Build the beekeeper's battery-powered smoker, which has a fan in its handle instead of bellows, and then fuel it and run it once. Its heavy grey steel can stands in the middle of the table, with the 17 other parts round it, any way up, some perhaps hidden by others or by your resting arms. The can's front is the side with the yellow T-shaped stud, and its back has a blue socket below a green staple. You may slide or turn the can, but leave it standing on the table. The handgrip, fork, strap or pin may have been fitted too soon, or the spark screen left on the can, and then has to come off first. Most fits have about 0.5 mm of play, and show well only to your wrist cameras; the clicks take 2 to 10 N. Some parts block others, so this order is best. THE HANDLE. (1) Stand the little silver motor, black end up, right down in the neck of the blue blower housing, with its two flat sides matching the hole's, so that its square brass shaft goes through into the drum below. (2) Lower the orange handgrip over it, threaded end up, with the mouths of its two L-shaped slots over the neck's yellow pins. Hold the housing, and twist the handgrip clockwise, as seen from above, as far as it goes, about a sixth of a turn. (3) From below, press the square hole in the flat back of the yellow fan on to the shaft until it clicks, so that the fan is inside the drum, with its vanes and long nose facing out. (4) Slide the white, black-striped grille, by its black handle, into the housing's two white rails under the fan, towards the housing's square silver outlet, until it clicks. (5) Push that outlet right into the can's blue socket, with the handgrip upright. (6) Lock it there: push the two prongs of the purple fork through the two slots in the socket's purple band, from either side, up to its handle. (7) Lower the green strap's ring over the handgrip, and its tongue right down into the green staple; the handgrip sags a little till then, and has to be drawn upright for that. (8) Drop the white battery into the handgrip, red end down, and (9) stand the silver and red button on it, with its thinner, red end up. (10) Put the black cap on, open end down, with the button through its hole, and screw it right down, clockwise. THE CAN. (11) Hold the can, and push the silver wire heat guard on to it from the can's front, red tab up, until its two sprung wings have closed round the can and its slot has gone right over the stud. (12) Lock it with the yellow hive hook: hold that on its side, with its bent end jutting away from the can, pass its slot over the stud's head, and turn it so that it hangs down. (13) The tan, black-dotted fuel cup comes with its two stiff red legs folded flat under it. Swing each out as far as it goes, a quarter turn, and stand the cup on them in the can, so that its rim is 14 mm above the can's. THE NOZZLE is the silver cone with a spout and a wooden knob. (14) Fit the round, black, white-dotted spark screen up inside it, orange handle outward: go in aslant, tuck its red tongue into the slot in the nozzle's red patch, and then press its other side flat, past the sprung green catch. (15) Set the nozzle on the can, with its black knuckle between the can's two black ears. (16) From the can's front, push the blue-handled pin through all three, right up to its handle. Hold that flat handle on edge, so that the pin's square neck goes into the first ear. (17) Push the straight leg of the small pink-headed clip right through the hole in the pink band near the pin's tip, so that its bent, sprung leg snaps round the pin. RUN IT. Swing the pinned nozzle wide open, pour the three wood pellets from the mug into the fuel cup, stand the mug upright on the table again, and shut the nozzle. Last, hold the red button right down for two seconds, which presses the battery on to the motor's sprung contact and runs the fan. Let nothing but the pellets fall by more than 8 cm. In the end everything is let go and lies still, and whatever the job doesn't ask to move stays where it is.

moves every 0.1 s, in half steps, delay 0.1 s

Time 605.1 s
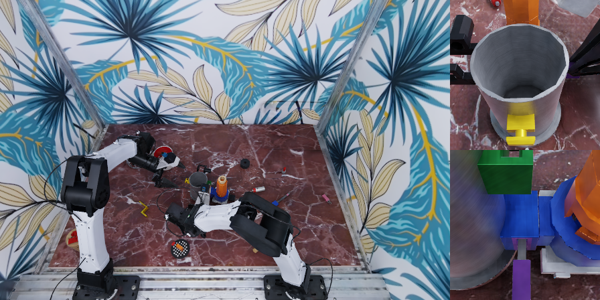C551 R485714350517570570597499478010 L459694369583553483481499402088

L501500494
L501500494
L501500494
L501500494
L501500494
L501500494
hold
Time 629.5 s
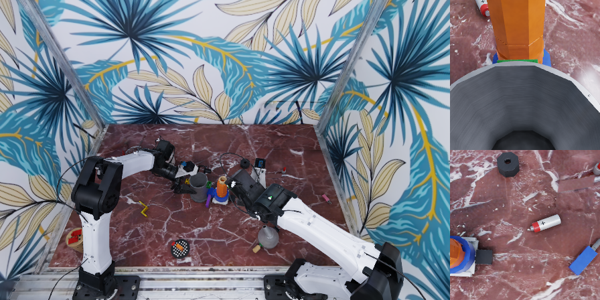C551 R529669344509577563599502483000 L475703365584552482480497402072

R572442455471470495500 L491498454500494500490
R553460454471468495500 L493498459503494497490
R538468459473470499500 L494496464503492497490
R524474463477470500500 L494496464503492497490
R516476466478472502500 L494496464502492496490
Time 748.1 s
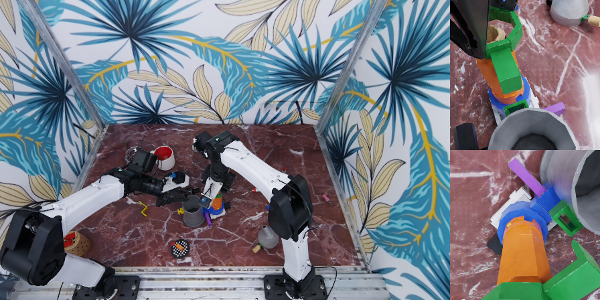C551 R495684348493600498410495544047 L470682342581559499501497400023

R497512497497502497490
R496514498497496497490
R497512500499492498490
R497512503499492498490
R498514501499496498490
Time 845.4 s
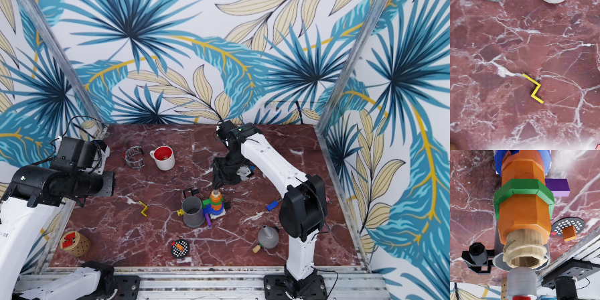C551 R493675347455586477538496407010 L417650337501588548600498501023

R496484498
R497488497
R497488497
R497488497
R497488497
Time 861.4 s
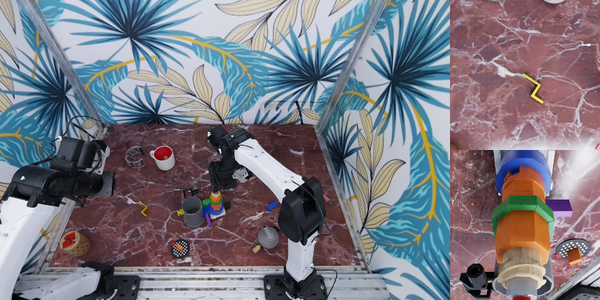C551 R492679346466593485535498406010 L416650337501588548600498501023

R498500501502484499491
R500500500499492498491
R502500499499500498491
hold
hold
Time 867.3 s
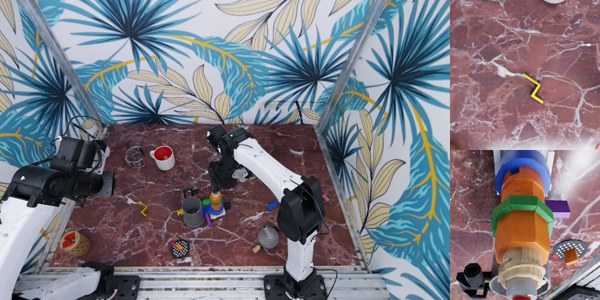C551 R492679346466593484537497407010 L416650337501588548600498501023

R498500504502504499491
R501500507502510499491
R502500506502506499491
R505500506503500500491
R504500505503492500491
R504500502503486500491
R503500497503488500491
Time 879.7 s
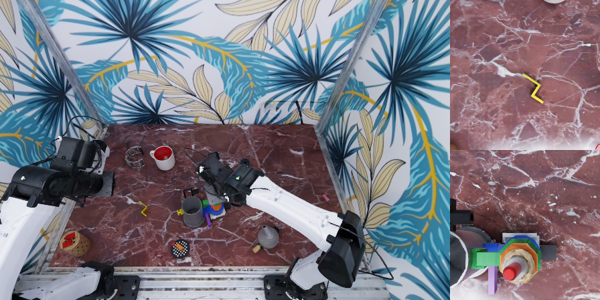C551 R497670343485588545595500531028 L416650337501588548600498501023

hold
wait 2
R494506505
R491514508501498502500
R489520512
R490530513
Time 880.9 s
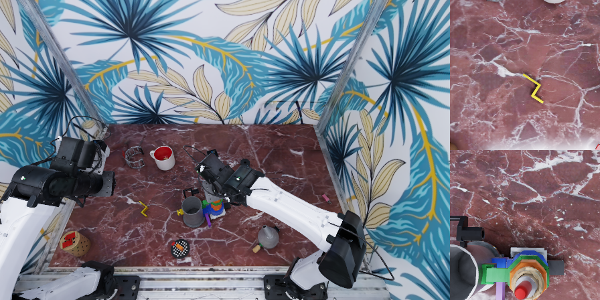C551 R494670346481585548595503532028 L416650337501588548600498501023

R501550507494500492500
R501550507494498492500
R501544504494498492500
R503538503492500493500
R504536499492500493500
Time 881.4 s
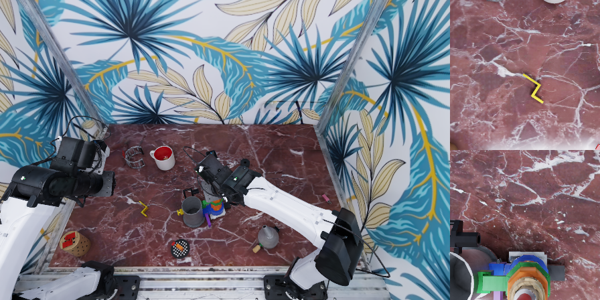C551 R493672348481585549595502532028 L416650337501588548600498501023

R503534497492500493500
R503534497492500493500
R503534497492498493500
R505534496492498493500
R505534496493500495500
R505534496492500493500
R503534495492500493500
R505532496492500493500
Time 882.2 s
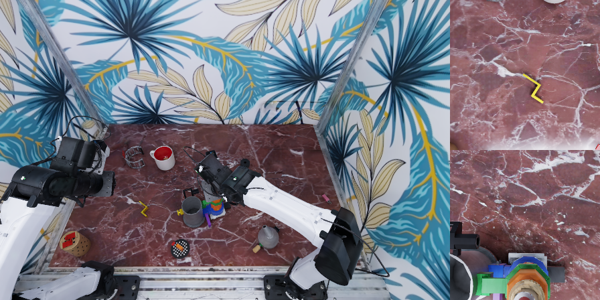C551 R493673348481585549595502532028 L416650337501588548600498501023

R505532496492500493500
R505532496492500493500
R505532496492500493500
R503532495492500493500
R503530495493500495500
R503522495495500497500
R502514496
R502510499
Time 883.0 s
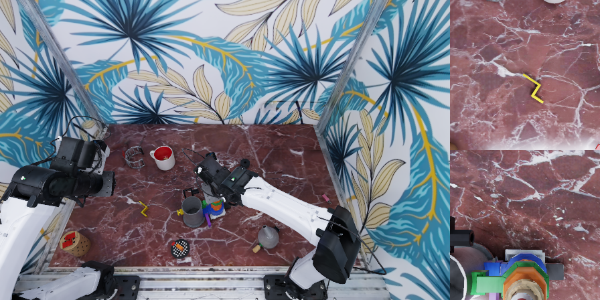C551 R494676348483587547595501532028 L416650337501588548600498501023

R503510497
R503510497
R502510496
R500510497
R500510497
R502510496
R500510497
R500510497
R500510497
R500510497
R502510496
R500510497
R500510497
R500506497
R500506497
R500506497
R500506497
R500506497
R499506498
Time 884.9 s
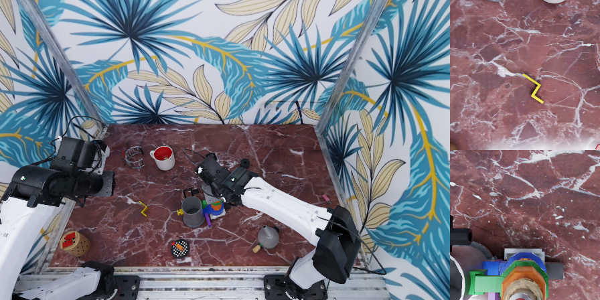C551 R494676347484587547595501532028 L416650337501588548600498501023

R499504498
R499504498
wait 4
R500508503
R498512504
R499510506
R498506504
hold
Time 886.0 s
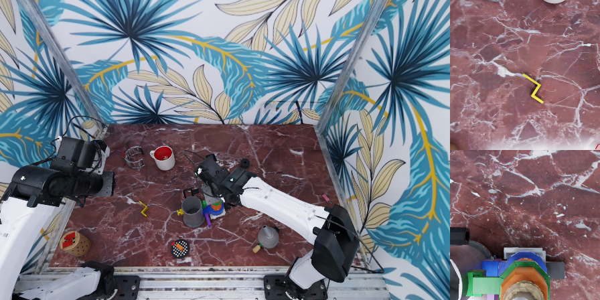C551 R494678348484588546595501532028 L416650337501588548600498501023

hold
hold
R501500502500500500495
R501500502500500500495
R501498502500500500495
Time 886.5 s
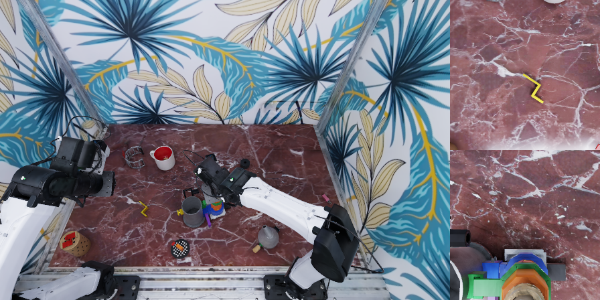C551 R493678348484587546595501532026 L416650337501588548600498501023

R500498500500498500495
R500500500500498500495
R500498500500498500495
R501498502500500500495
R501498502500500500495
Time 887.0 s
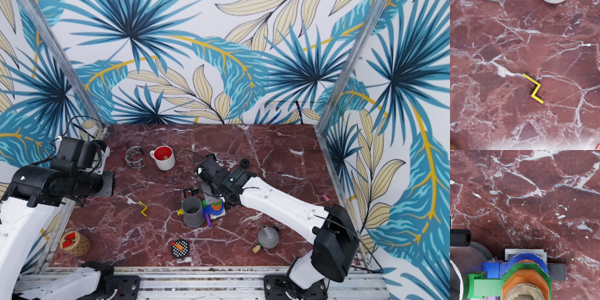C551 R493678348483587546595501532017 L416650337501588548600498501023

R501498502502500499495
R503498500502500499495
R503498500502500499495
R500498500502500499495
R500498500502500499495
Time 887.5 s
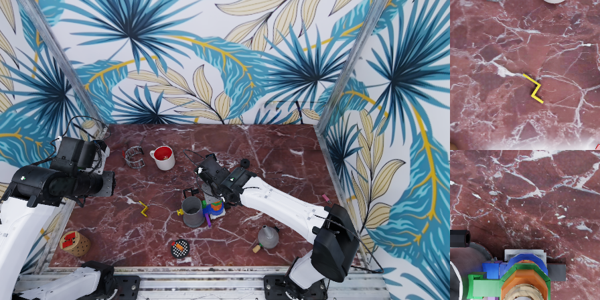C551 R493678348483587546595501532010 L416650337501588548600498501023

R500498500500500500495
R500498500502500499508
hold
hold
hold
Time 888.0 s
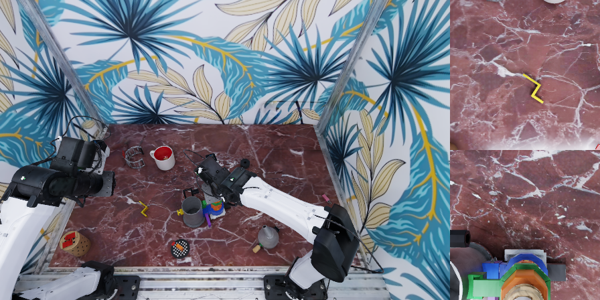C551 R493678348483587546595501532010 L416650337501588548600498501023

R502498499500500500516
R502498499500500500516
R500498500500500500510
hold
hold
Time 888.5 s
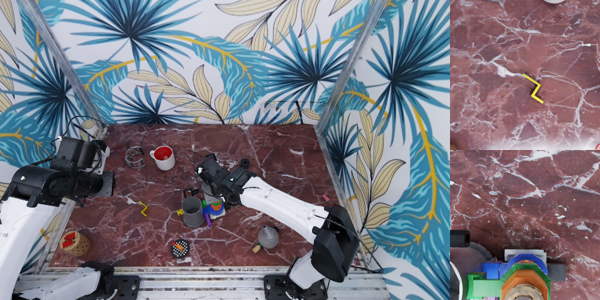C551 R493678348483587546595501532025 L416650337501588548600498501023

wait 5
R505482491
R508464481
R511448473
R509428470
R510436477504502505500
R511454486505504503500
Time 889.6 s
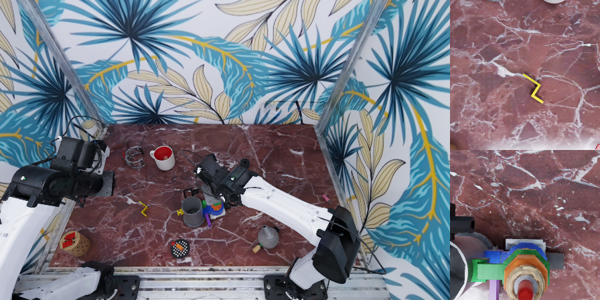C551 R494674345484588544594501533025 L416650337501588548600498501023

R512474493
R509482495
R506480498
R504480499
R504478499
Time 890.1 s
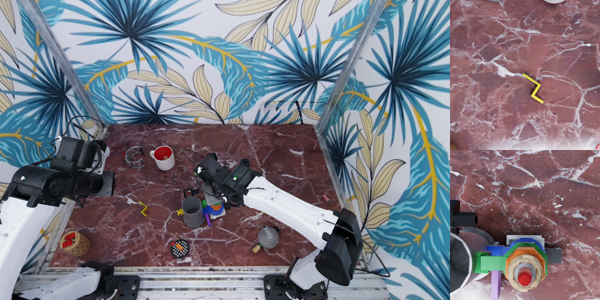C551 R495672344485589544595500533025 L416650337501588548600498501023

R504478499505502503500
R504478499505502503500
R504478499505502503500
R504478499505502503500
R504478499505502503500
R503480500
R501484502
R500490503
R498494501
R498494501
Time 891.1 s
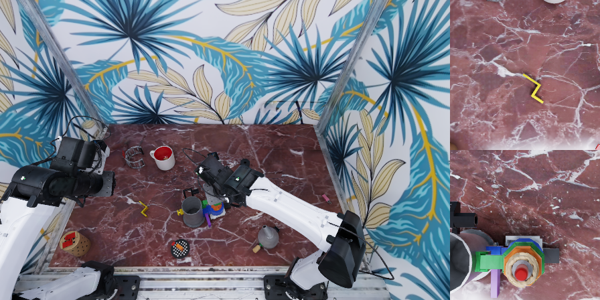C551 R496670343484588545595501532025 L416650337501588548600498501023

R498494501
R498494501
R498494501
R498494501
R498496501
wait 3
R504502515500502500533
R508508529500506500533
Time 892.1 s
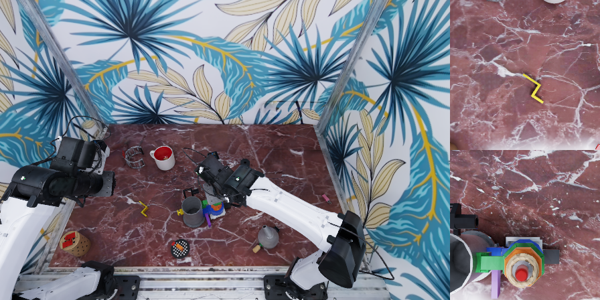C551 R496670344484587546595501532033 L416650337501588548600498501023

R517520566500512500518
R525532598499518498500
R532550629499520498500
R531562640497520500500
R537574635497518500500
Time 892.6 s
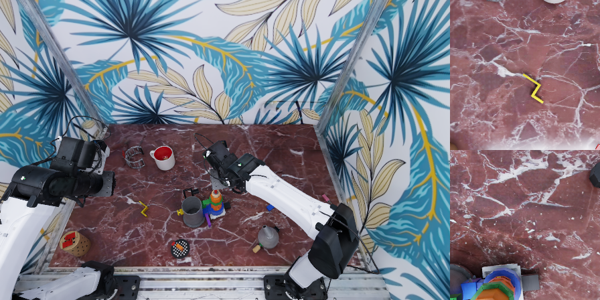C551 R501671356490587549598500520057 L416650337501588548600498501023

R540580629498516501500
R548592616500514503500
R556600607500512503500
R555602597501510504500
R556610586500510503500
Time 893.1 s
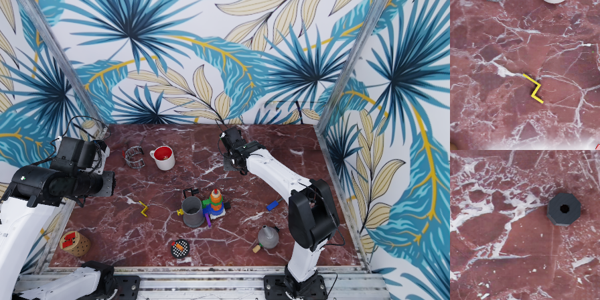C551 R513685381500587549600499503057 L416650337501588548600498501023

R547608568498506501500
R539600558496504501500
R527584543496502501500
R518572535
R509558527
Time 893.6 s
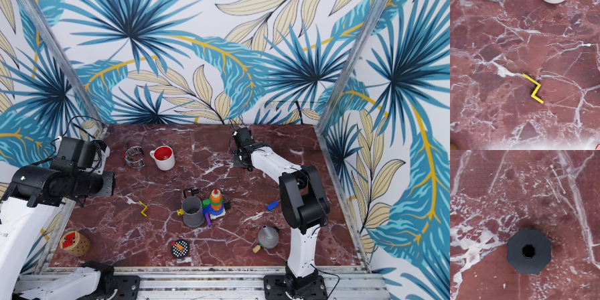C551 R524701395505587550600499493057 L416650337501588548600498501023

R502550522
R500542516
R500538513
R500534510
R501532507
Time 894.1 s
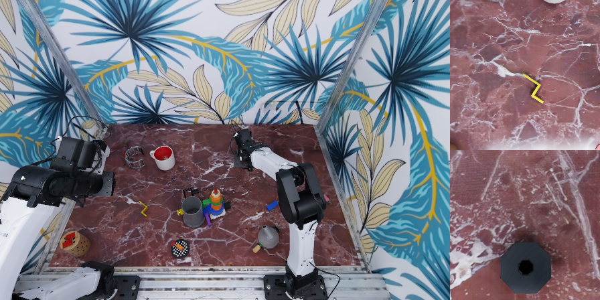C551 R525704398505586550600499493057 L416650337501588548600498501023

R501532504
R501530504
R501530504496496501500
R501530504494496502500
R503532503494496502500
R501532502494496502500
R501532502494498502500
R501532502494498502500
R501532502494498502500
R501532502496496501500
R501532502496496501500
R503530500496498501500
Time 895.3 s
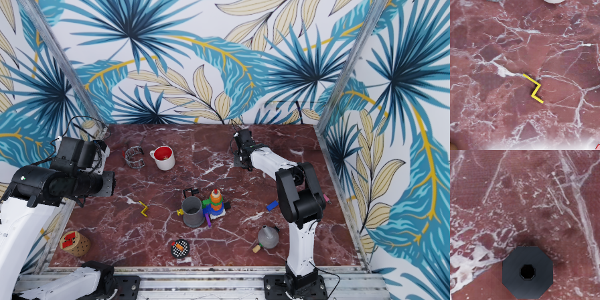C551 R525705399504586551600500493057 L416650337501588548600498501023

R504526499494498499500
R503526497493498501500
R505526496493498501500
R503526497494498499500
R503524497494498499500
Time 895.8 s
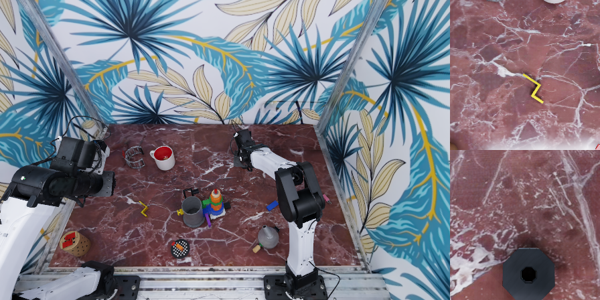C551 R525705399504586551600500493057 L416650337501588548600498501023

R503524497494498499500
R503524497494498499500
R503522497494498499500
R503522497
R503520497
R503514497
R503514497
R503514497
R503514497
R503514497
R503514497
R502514499
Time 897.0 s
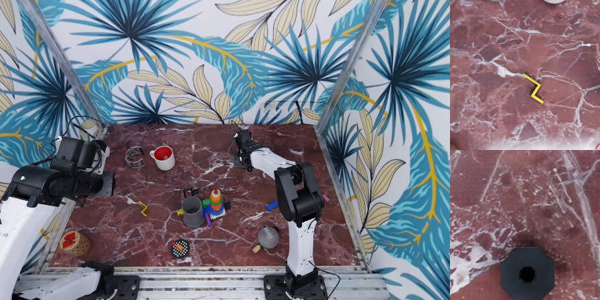C551 R525707399504587550600499494057 L416650337501588548600498501023

R502512499
R499506498
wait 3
R503510503
R505518506
R504526512
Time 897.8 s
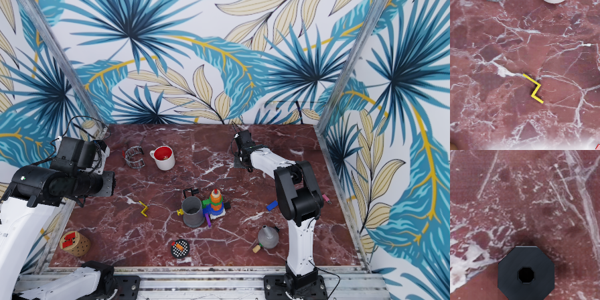C551 R525708399503587549600499494057 L416650337501588548600498501023

R503530513
R500526513
R499518514
R498510517
R498508517
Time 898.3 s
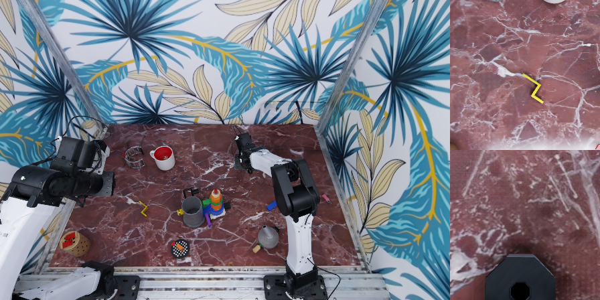C551 R526714400504588547600499494057 L416650337501588548600498501023

R498508520
R497508518
R497506515
R499500511
R498496510
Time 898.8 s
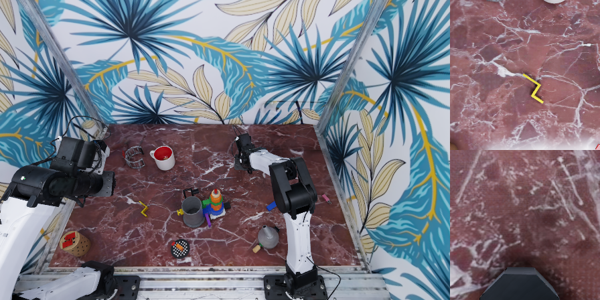C551 R526717402504588548600499494057 L416650337501588548600498501023

R496494508
R498494507
R498494507
R498496507
R498494507
R498496507
R498496507
R498496507
R498494507
R498494507
R499496506
R498498504
hold
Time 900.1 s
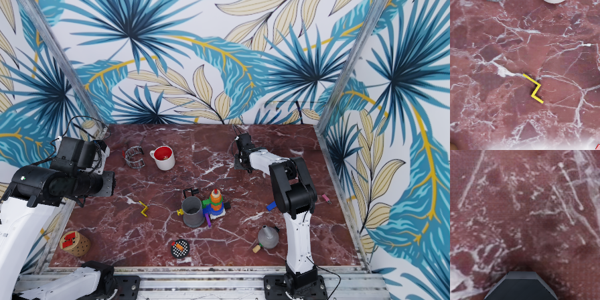C551 R526717403503587548600499494058 L416650337501588548600498501023

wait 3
R499504506
R501510507
R499508506
R500506503
hold
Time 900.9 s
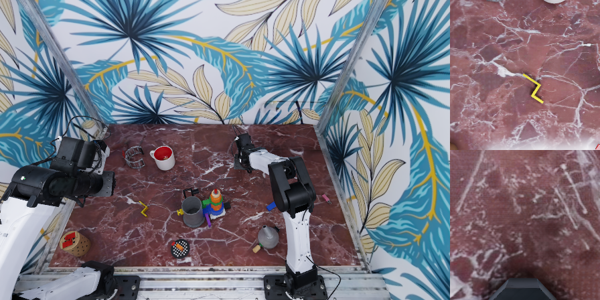C551 R526718403503587548600499494058 L416650337501588548600498501023

R500496503
hold
hold
R501498502500500500470
R501500502500500500470
R501498502500500500484
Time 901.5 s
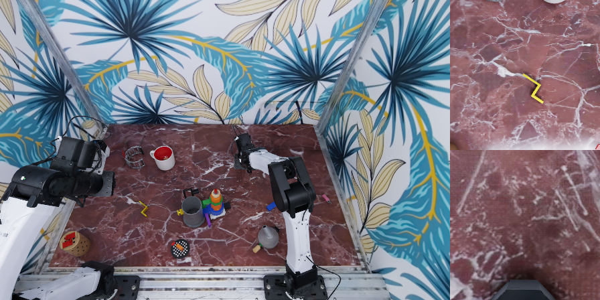C551 R526718404503587549600499494045 L416650337501588548600498501023

R502500499498500501487
R502500499498500501487
R502500499500500500487
hold
hold
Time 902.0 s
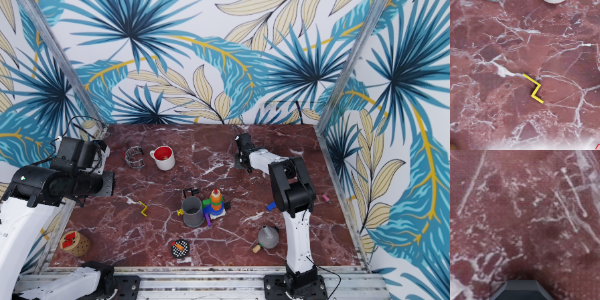C551 R526718404503587549600500494042 L416650337501588548600498501023

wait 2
R502492499 L514506499503500495500
R502484499 L527512496505498491500
R496462495500498500490 L560526488515492480500
R494438492500496500490 L585534485520488471500
R478408476500484500490 L608542484530478460500
R463380461501472502490 L616542491535468451500
R443360436501456502490 L627544495540462444500
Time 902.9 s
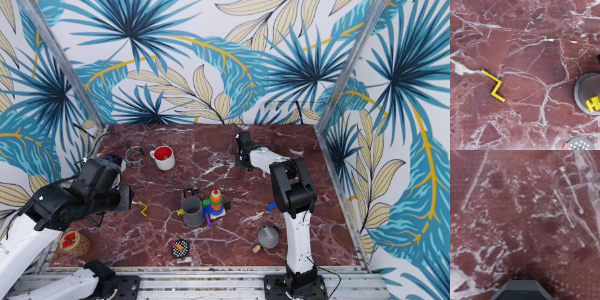C551 R526714402503588547600499497042 L432659330514584553599485497023

R422356416501444502490 L629538501542456440500
R411364400498434501490 L633532505545452435500
R413378390494430499490 L633528508546450429500
R422390381493428498490 L628524509544450431500
R425394375493426498490 L624522507541454430500
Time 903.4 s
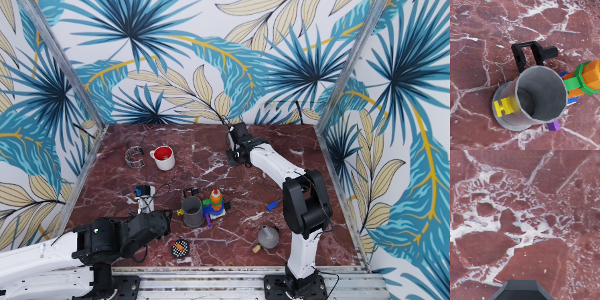C551 R511689389485587546595499531042 L460673323529565570591458501023

R433406364496424498490 L612508507540460432500
R438414357497422500490 L598502503538466436500
R451432354498424501490 L582492503533470442500
R460450355498428501490 L572496501529474450500
R471470366496436501490 L556496499523478458500
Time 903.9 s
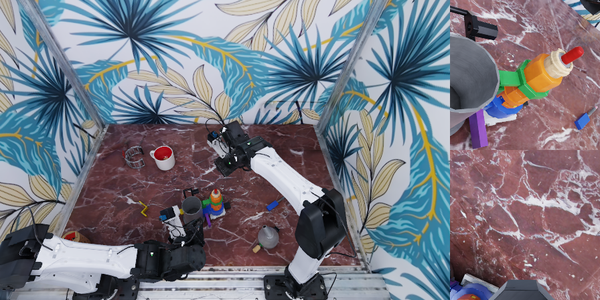C551 R498672367466587536571499570042 L482682322532542585575434505023

R476482381496444501490 L547496498522482464500
R483494409496458501490 L542494497519484469500
R491502428496468501490 L537496495517486473500
R495510450496478501490 L530494496514488479500
R500512462496486501490 L529490497512490480500
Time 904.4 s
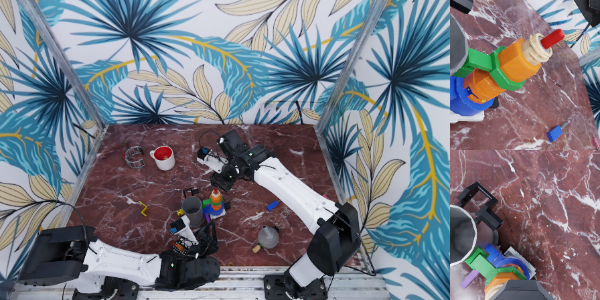C551 R493670352458587525549499587042 L492686321531528591563423503023

R499508470497490503490 L523486497510492484500
R497502474498494504490 L516490497508494488500
R495494478499494506490 L510490497506496495500
R495492478499494506490 L506492498506496498500
R496490480499496506490 L503494497
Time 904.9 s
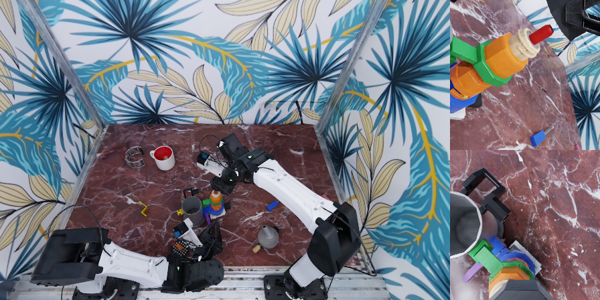C551 R494673350458588523547499588042 L495685321530522593556417502023

R496490480499496506490 L503498497
R498490478499496506490 L502498496
R497490477499496506490 L502500496
R497490477499496506490 L502500496
R498490478499496506490 L502500496
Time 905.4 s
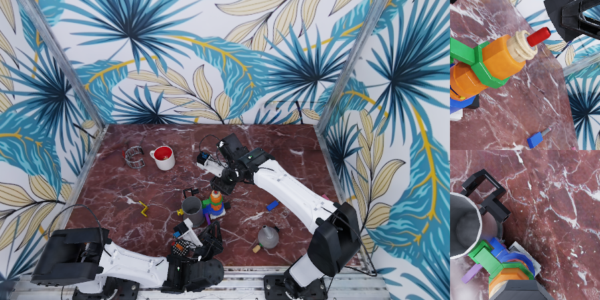C551 R494673350458588523547499588042 L495684321530522593555416502023

R498490478499496506490 L502500496
R498490478498496504490 L502500496
R498490478498496504490 L502500496
R498490478498496504490 L502500496
R498488478499496506490
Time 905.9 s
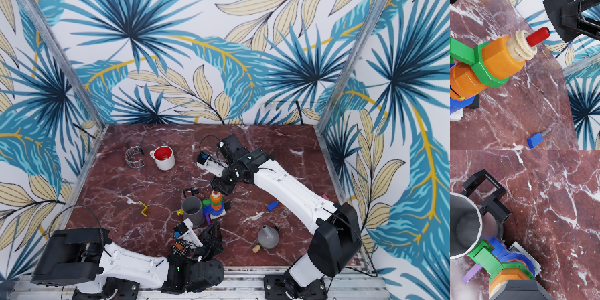C551 R494673350458588523547499588042 L495685320530521593555417501023

R498488478499496506490
R498490478498496504490
R498490478498496504490
R498490478498496504490
R498490478498496504490
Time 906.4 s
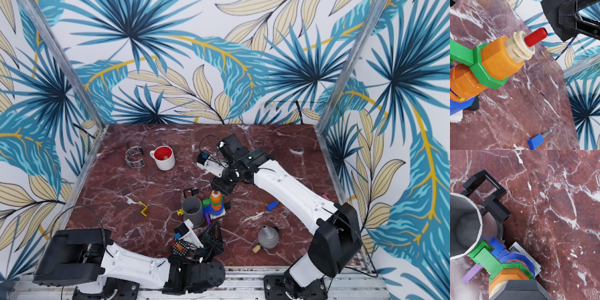C551 R494673350458588523547499588042 L495684320529520594556417501023

R498490478498496504490
R498492481498496504490
R500496484
R501502492
R502506493
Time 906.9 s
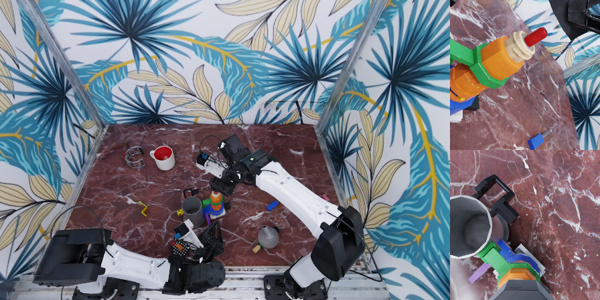C551 R493671349455586523545499589042 L495684320529520594556417501023

R502506493
R502506493
R501506494
R502504496
R502504496
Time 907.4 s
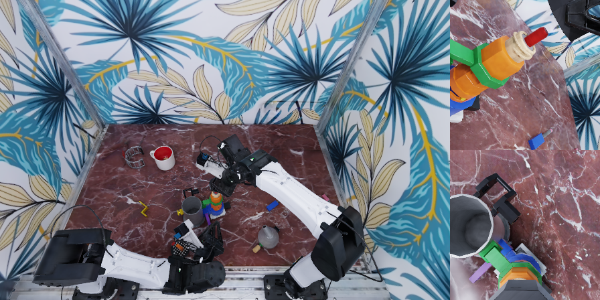C551 R493671348455587523545500589042 L495684320529520594556417501023

R502504496
R502504496
R502504496
R502504496
R502502496
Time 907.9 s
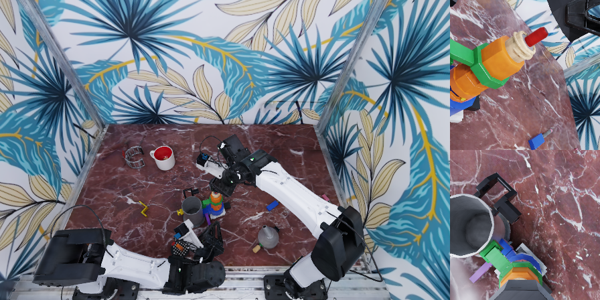C551 R493671348455587522545500589042 L495684320529520594557418501023

hold
hold
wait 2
R499508498
R497514497
R497516497
